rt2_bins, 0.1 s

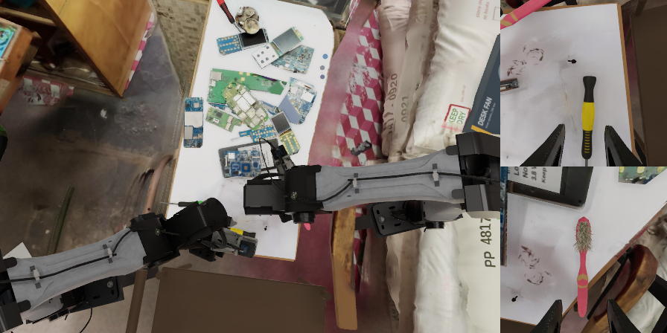R 87 -133 58, 11 -14 -98, 17 -97 16, 44. L 51 33 32, -6 -53 -85, -87 44 -21, 40. Camera 10 2 829, 22 -6 -97, -23 -97 1

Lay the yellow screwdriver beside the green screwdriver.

0 128 128 128 128 128 128 133 128 128 128 128 128 128 143
